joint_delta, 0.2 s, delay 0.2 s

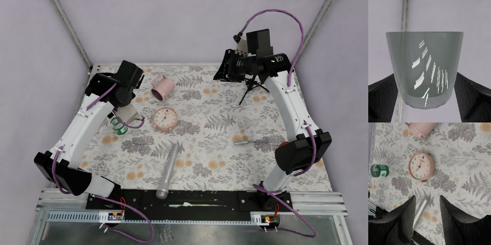R joints 16 97 109 -55 -23 23, 384 -114 313, 55 56 -62, 24 -82 -53, 31. L joints -25 82 94 -81 -43 112, 319 307 327, 53 51 -68, -75 66 -10, 68. Camera -183 -4 945, 51 3 -86, 2 -100 -2

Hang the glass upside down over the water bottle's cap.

R499507502499504500501 L490477430510438511459
